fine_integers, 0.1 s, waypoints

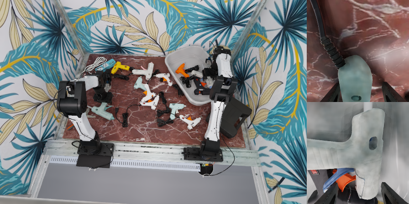R 498 -375 57, 3 2 -100, 17 -99 -1, 65. L 305 309 15, -2 -1 -100, -12 -99 1, 60. Camera -188 -31 951, 48 2 -88, 5 -100 0
49826,-37543,5668,-31155,-2645,-560,6498,30485,30912,1459,31288,-1924,-283,6019

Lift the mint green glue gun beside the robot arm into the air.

49831,-37542,5678,-31189,-2657,-536,6636,30489,30903,1425,31291,-1911,-237,1721
